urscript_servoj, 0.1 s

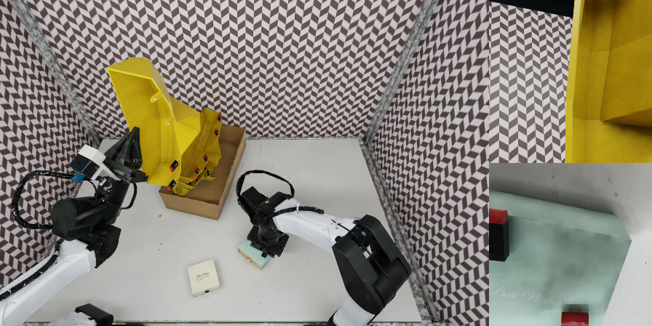R joints 39 95 61 -53 0 68, 227 -117 62, 4 3 -100, -48 -88 -5, 28. L joints -22 62 38 66 7 2, 297 167 472, 65 -38 65, -44 -90 -9, 3. Camera -117 -60 870, 64 1 -77, 0 -100 0
servoj([0.6850, 1.6581, 1.0717, -0.9214, 0.0045, 1.1861]) # right
rq_move(180) # right
servoj([-0.3905, 1.0804, 0.6552, 1.1559, 0.1176, 0.0369]) # left
rq_move(247) # left

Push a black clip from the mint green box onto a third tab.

servoj([0.6868, 1.6898, 1.0660, -0.9144, 0.0013, 1.1863]) # right
rq_move(181) # right
rq_move(255) # left
